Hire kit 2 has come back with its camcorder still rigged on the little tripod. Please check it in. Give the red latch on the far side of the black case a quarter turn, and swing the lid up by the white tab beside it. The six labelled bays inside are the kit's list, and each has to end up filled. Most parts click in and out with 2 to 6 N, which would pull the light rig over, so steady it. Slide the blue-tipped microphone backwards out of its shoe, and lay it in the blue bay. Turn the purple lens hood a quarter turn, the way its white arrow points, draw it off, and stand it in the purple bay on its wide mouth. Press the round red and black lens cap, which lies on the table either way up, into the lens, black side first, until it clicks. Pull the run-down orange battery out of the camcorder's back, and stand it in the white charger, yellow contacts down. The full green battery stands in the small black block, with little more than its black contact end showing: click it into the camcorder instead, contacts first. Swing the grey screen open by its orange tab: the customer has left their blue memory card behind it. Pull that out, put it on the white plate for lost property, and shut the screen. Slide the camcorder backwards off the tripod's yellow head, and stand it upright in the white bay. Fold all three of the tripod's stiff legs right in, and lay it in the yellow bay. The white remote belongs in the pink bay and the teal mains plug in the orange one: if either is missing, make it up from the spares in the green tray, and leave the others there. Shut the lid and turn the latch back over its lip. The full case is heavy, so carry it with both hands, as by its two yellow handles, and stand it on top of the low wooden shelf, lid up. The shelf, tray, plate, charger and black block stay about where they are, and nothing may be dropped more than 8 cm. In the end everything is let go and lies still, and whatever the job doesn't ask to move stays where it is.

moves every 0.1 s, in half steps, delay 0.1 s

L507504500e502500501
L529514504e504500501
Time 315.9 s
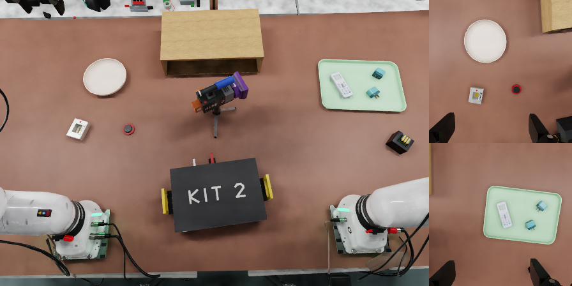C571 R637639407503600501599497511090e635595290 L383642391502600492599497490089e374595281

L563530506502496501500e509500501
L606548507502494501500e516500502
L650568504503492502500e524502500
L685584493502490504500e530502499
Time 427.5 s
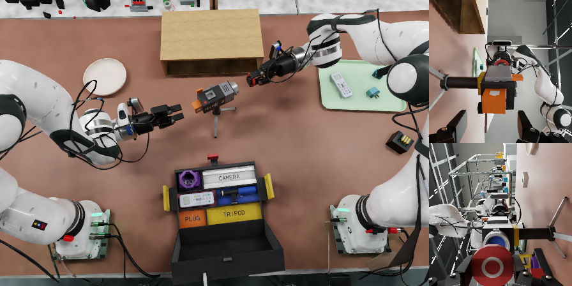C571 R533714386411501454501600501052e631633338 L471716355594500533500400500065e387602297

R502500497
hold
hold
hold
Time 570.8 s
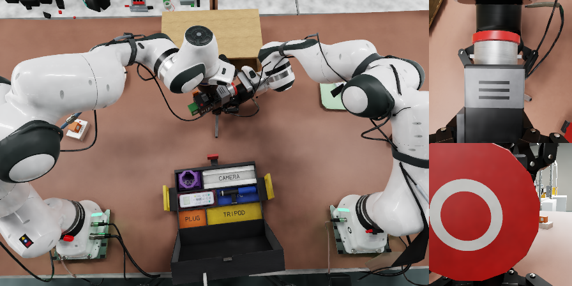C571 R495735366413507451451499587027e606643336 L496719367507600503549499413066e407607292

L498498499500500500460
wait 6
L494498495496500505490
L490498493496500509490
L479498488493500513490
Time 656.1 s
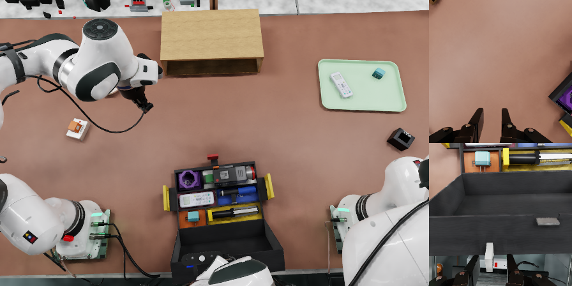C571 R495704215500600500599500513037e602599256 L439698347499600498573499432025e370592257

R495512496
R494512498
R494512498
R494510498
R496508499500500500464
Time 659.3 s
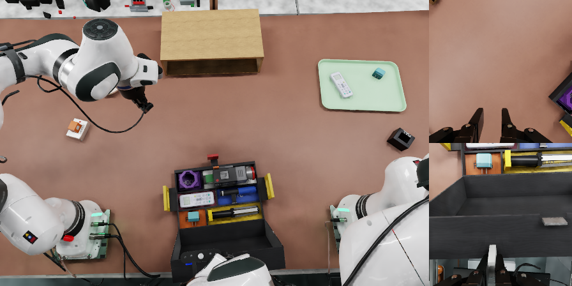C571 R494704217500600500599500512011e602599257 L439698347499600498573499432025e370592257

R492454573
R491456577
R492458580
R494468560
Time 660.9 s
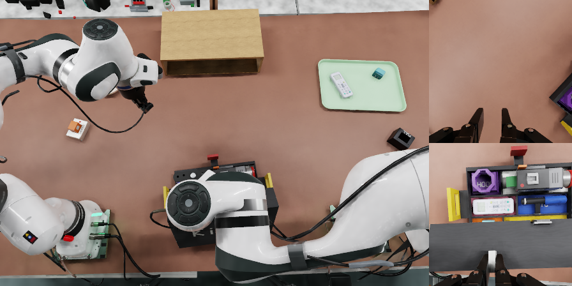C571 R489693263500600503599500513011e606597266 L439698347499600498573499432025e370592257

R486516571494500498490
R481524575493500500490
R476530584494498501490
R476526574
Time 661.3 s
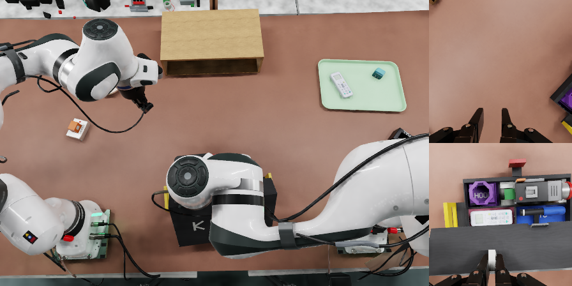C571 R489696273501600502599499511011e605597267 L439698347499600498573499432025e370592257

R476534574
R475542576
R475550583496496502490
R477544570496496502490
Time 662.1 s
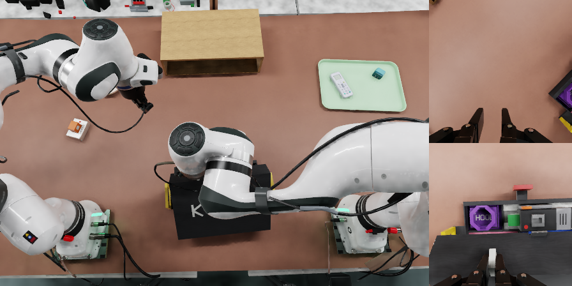C571 R486706293500600502599500511011e599600272 L439698347499600498573499432025e370592257

R478574561
R478580558
R478590561
R481580548
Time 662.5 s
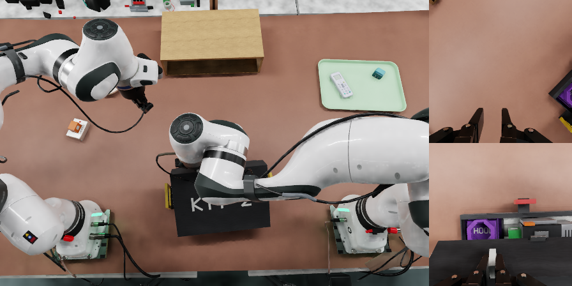C571 R485715302501600502599499511011e594604274 L439698347499600498573499432025e370592257

R480588545
R481592540496496502490
R480596538496496502490
R481592533494496501490
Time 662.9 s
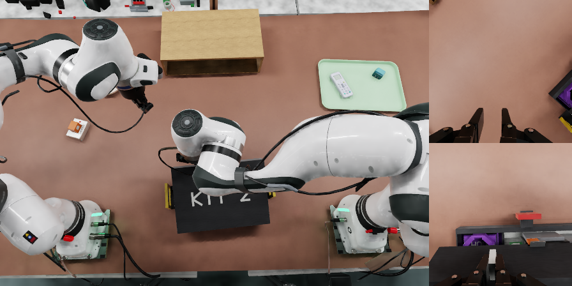C571 R485723308501600502599499511011e590606276 L439698347499600498573499432025e370592257

R481580523494496501490
R482568514494496501490
R484560508494496501490
R484556506494496501490
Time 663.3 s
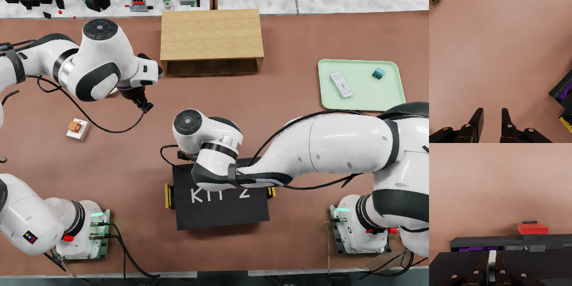C571 R484731312501600502599499511011e586610278 L439698347499600498573499432025e370592257

R484554506494496501490
R483554503495496504490
R483552503495496504490
R484550501495496504490
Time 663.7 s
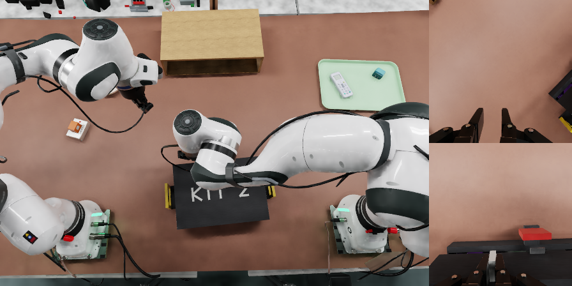C571 R484735313501600502599498511011e584611279 L439698347499600498573499432025e370592257

R484550501493496503490
R484550498493496503490
R484544498493496503490
R485540497495496504490
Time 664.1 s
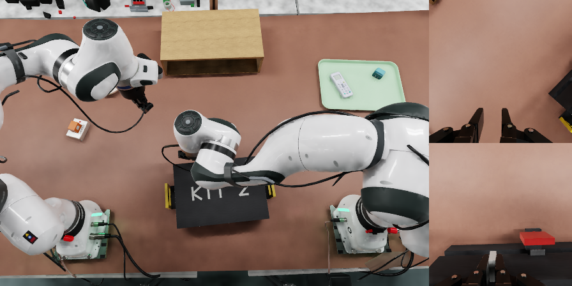C571 R484738315501600502599498511011e583613279 L439698347499600498573499432025e370592257

R485536494495496504490
R485532494495496504490
R485530494495496504490
R485530494495496504531
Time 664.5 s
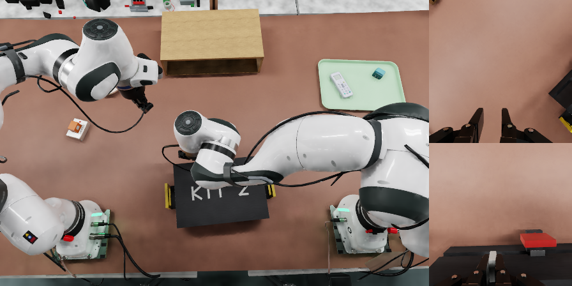C571 R484738315501600502599498511011e582613279 L439698347499600498573499432025e370592257

R486528492496496502531
R487522491496498502531
R487512493497500500520
R494502495497500500507
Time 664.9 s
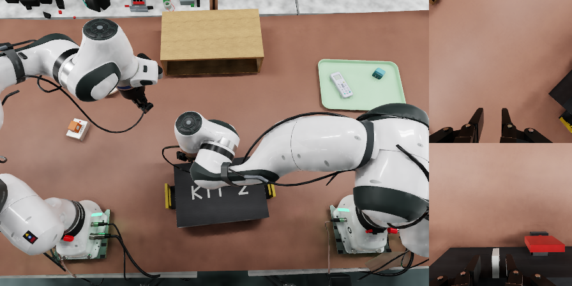C571 R482742314500600500599500513038e580615280 L439698347499600498573499432025e370592257

R498498496
R502496497
R504496498
R504496498
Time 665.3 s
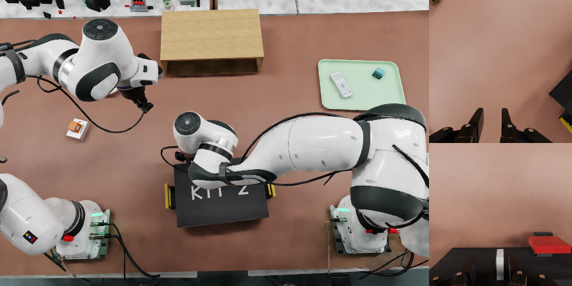C571 R481742314500600500599500513042e580616280 L439698347499600498573499432025e370592257

R504496498
R504496498
R504496498
R504496498
R504496498
R504496498
R504496498
R504496498
R504496498
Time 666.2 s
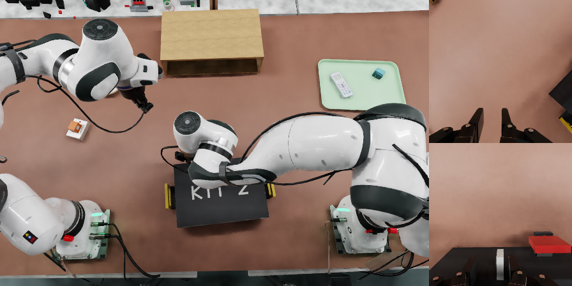C571 R481742314500600500599500513042e580616280 L439698347499600498573499432025e370592257

R504496498
R506498499
R506498499
R506498499
R504498498
R504498498
R504498498
R504500498
R504502498
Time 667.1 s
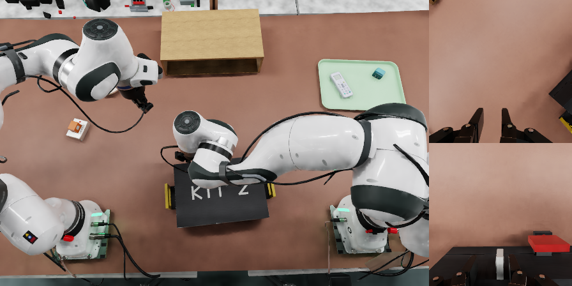C571 R481742314500600499599500513042e580615280 L439698347499600498573499432025e370592257

R504502498
R504502498
R504484501
R504464505
R503446507
R502434511
R505426514504500501500
R508424516
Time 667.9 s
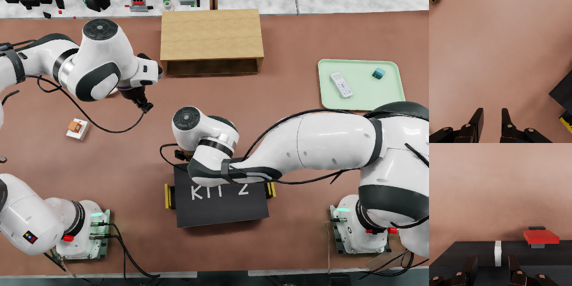C571 R482735313501600498599499513042e583613280 L439698347499600498573499432025e370592257

R529448511510502503500
R550472506516502502500
R569494500519502501500 L520508492500506500500
R576504498522502504500 L540518482500514500500
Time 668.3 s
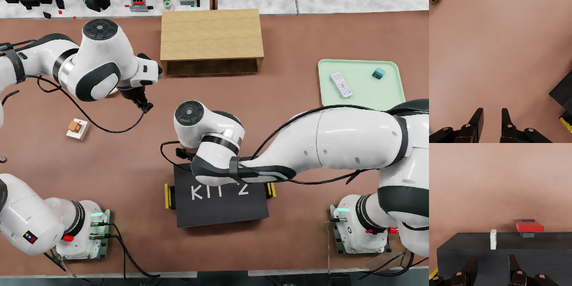C571 R486726311501600499599499514042e589608278 L439698347499600498573499432025e370592257

R576504498524504505500 L560526474500520500500
R576502501523504506500 L573534471501524498500
R574498499523504506500 L581542472501524498500
R573496498521504508500 L585548475498524499500
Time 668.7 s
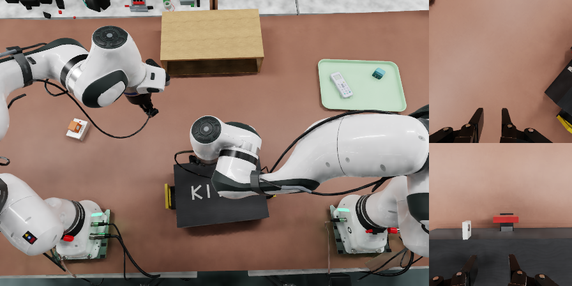C571 R498728308502600505599497514042e597602275 L445699343499600500567501426025e371592257

R571494497521504508489 L585550478497524498500
R570494496520502510489 L587550479497524498500
R568494495520502510489 L588546480497524498500
R566492493519502511500 L591544479497524498500
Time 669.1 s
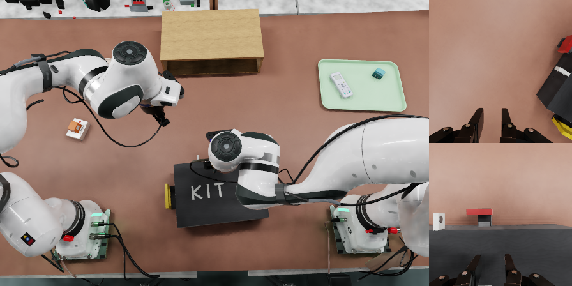C571 R511728304502599514599496514031e607597273 L455705338498600501557502418025e376592261

R565492492519502511500 L594542479497524498500
R563492491519502511500 L594542479496524499500
R563490488516502512500 L594544479496524499500
R559490486516502512500 L594544479496526499500
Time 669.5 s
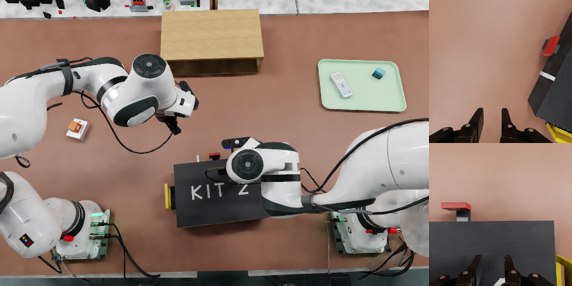C571 R521729302502598521599495513031e615594271 L464709334498600501548502412025e380592264

R559490483515502513500 L594546479497526498500
R557490482515500513500 L594546479497526498500
R557490479515500513500 L593548481498524499500
R556488476515500513500 L591548479497524500500
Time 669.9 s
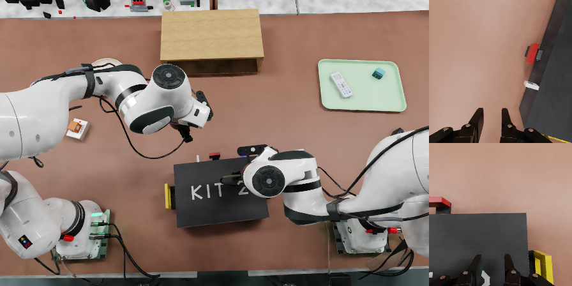C571 R532729299502596527599495512031e624592270 L475713330499600500537501407025e386593268

R556488476515500513500 L591548479497524500500
R556486476515500513500 L592548482499526502500
R552486479513500512500 L588546484500524500500
R546484484512500511500 L581544487500522500500
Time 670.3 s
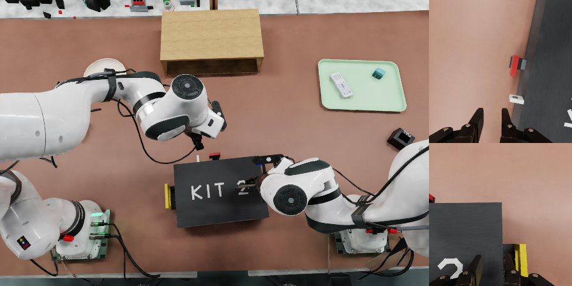C571 R543730294500594534599495512031e634591269 L485717325499600499527500404025e392595272

R537482490512500511500 L571542490500518500500
R518482498510500510500 L552534496500514500500
R512482501509500511500 L546530498500512500500
R506482502507500510500 L542528500500510500500
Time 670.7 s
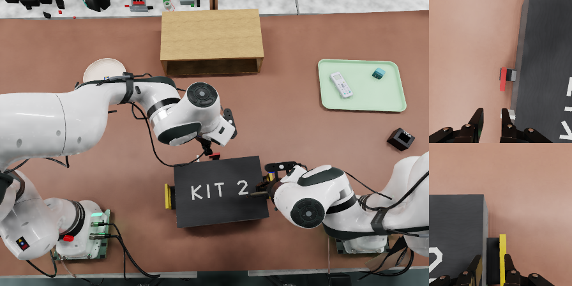C571 R550730291499593537599496512031e642591268 L492720322499600499519499402025e397597275

R504484501507500510500 L540526499500510500500
R503482502507500510500 L540528499500510500500
R502482501507500510500 L538528498502510501500
R502482501507500510500 L538528498502510501500
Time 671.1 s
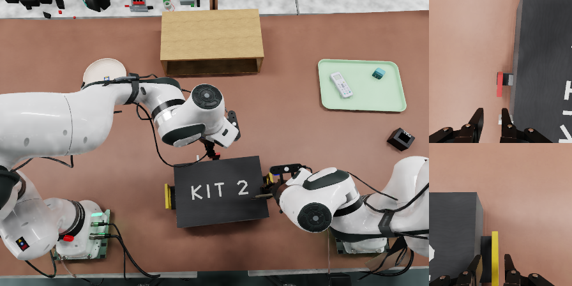C571 R554730290499592538599496512031e645592267 L495721321499600499516499401025e399598276

R502482501507500510500 L538530498500510500500
R496482502507500510500 L536528498500508500500
R489482505507500510500 L530526502
R484482506506500509500 L525524503
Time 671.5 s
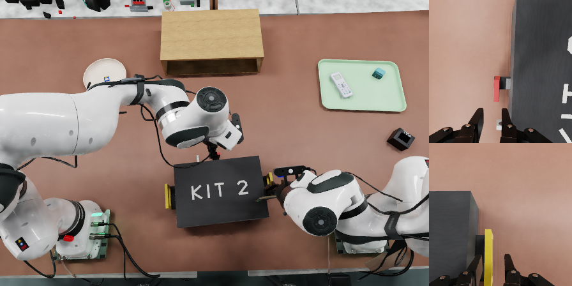C571 R556730290499592540599496512031e648592266 L497722320499600499513499401025e401599277

R481482506506500509500 L521522505
R481482506503500510500 L521520505
R479482505503500510500 L521520505
R482484504503500510500 L519518504
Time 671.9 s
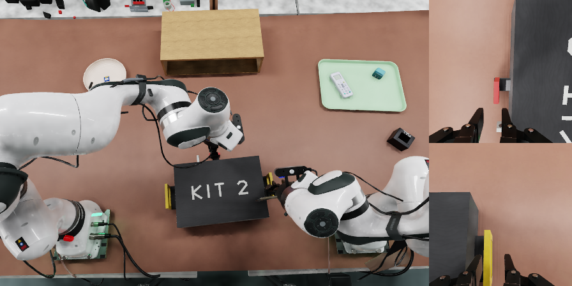C571 R556729290498591541599497512031e649592266 L498723320499600499512499401025e402599278

R484488501503500507500 L512516504
R490494500 L506510505
R494500498 L501502506
R495504496 L498496503
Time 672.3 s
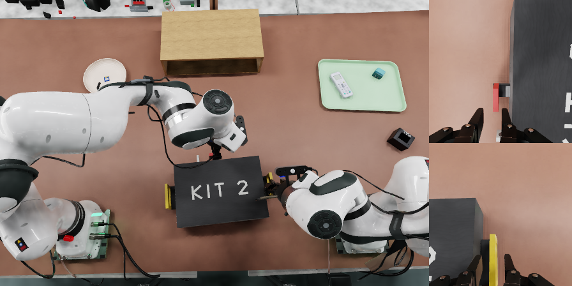C571 R555727291495590543599500512031e650592266 L501726321499600499511499401025e405601279

R497504498 L496492499
R497504498 L494494498
R497504498 L495494496
R498504499 L494494498
R498504499 L494494498
R498504499 L494494498
R498504499 L494494498
R498504499 L494494498
R500504500 L492496497
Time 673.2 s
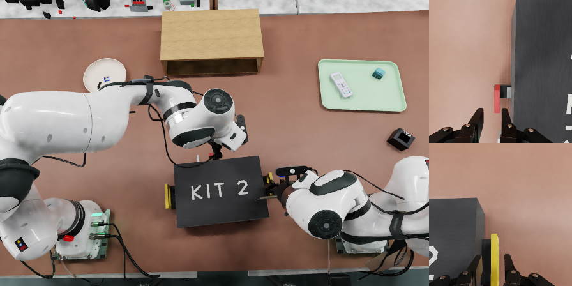C571 R554727291495590542599500512031e650592266 L501725321499600499511500401025e405601279

R500504500 L492498497
R500504500 L491500496
R500504500 L492502497
R500504500 L495502496
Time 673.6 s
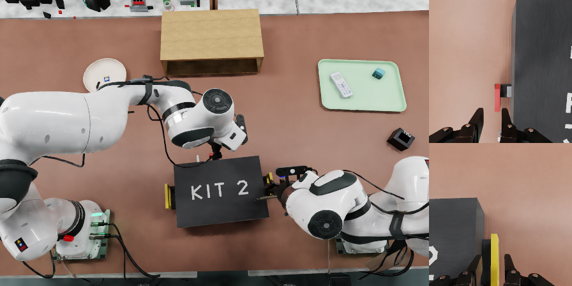C571 R554727291495590542599500512031e650592266 L501725321499600500511500401025e404600279

hold
hold
hold
hold
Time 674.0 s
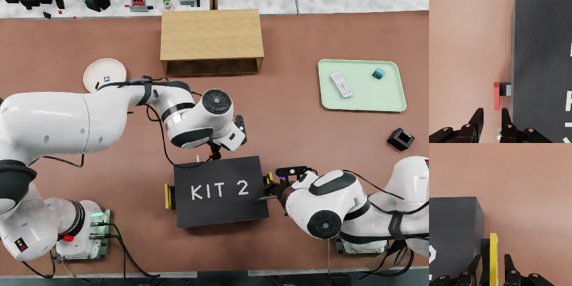C571 R555728290495591542599500512031e649592266 L500725321499600500511500401025e404600279

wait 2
R497518508 L503522500
R497538515 L503544500
R497550518 L506560499
R502556521 L510570503
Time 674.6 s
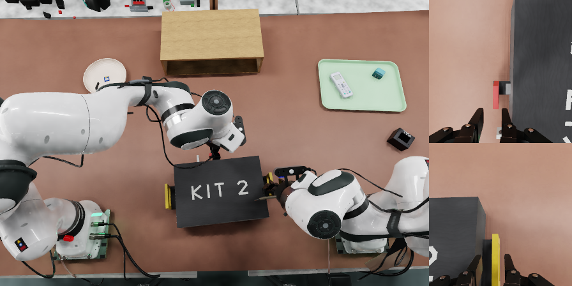C571 R554730291494590543599501513031e647592266 L499727320498600499511499401025e404600279

R502552521 L514572505
R499546522 L517570507
R498540520 L517566507
R496536519 L518560506
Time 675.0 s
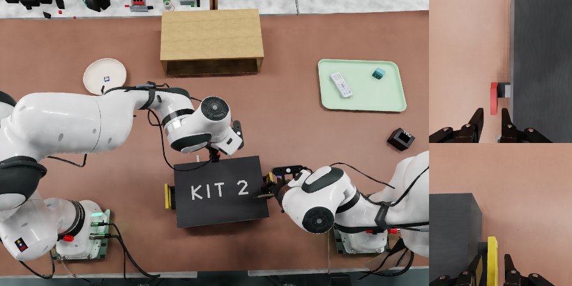C571 R554737294495590542599500513031e638591267 L498734320498600499510499401025e407602281

R497526515 L516548504
R497522515 L516544504
R498518513 L515540506
R498518513 L515538506
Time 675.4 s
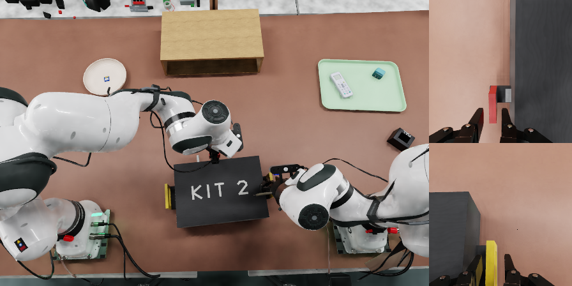C571 R554741295495590542599499513031e631591268 L499739320498600499509499400025e409604283

R500514510 L515534506
R500514510 L515536503
R499514509 L515536503
R499516512 L515538503
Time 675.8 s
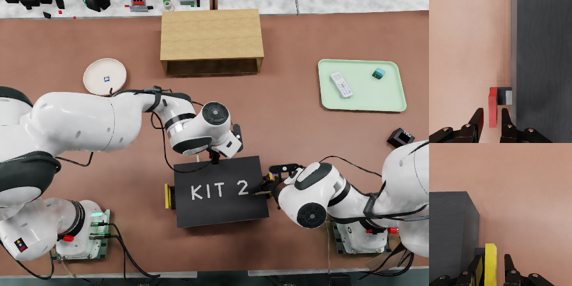C571 R554744296495590543599499513031e628592269 L499742320498600499509499400025e410605284

R499512509 L515534503
R500508507 L514530505
R499504504 L515524506
R499500504 L515522506
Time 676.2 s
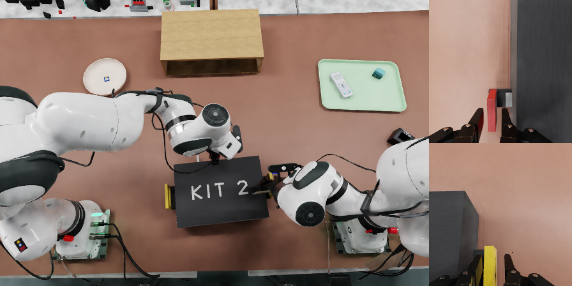C571 R554745297495590542599499513031e625592270 L499744320498600499509499400025e411606284

R499500504 L515520506
R500500503 L516520504
R500500503 L515518503
R500500500500502500470 L510514503500498500475
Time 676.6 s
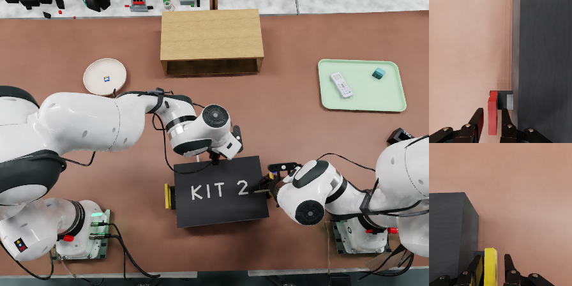C571 R553745298495591542599500512031e625592270 L499745320499600499510499401025e412606284

R501500498500502500470 L509506504500500500475
R500500497500502500470 L506500505500500500477
R502500497500500500486 L505498504500500500489
R504500498501500498489 L503498502500500500489
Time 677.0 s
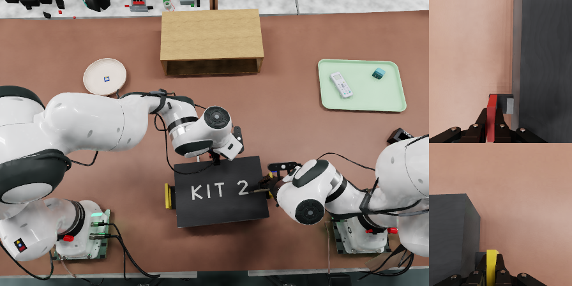C571 R553745298495591542599500512011e625592270 L500746320499600499511500401011e413607285

R504500498501500498489 L503498502500500500489
R504500498501500498489 L503498502
R504500498 L503498502
R504500498 L503498502
R504500498 L503498502
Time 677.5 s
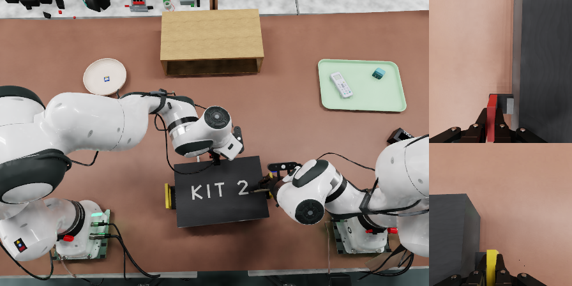C571 R553745298495591542599500512011e625592270 L500746320499600499511500401011e413607285

R504500498 L503498502
R504500498 L503498502501470498490
R504500498 L503498502501440498490
R504500498 L503498502501416498490
L503498502500406497490
L502498504500402497490
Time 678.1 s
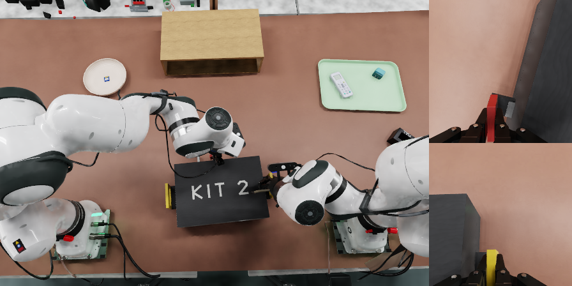C571 R553745298495590543599500512011e625592270 L500746320498600501544502410011e414607284

L500498503498400496490
L500498503498398496490
L499498504496398495490
L499498504496398495490
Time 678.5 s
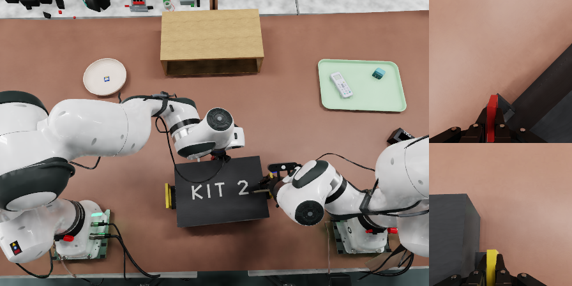C571 R553745298495590543599500512012e625592270 L501746320498600501579502438011e415607282

L499498504496398495490
L498498506498396496490
L498498506498396496490
L496498505498426496490
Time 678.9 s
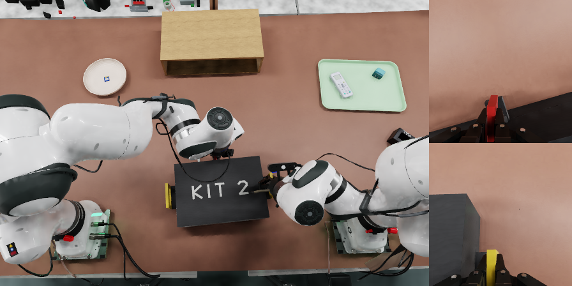C571 R553745298495590543599500511012e625592270 L501746320498600500599502486011e416607280

L495498506496458495490
L495498506496480495519
L495498506496490495519
L495498506496492495520
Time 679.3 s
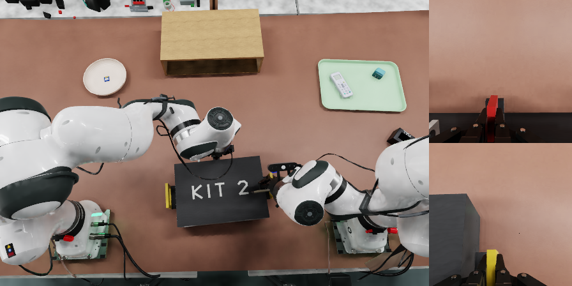C571 R553745298496590543599500511012e625592270 L501746321499600501600501508016e417608279

L491500499495494496509
L491502489496496499500
L491502486
L491502486
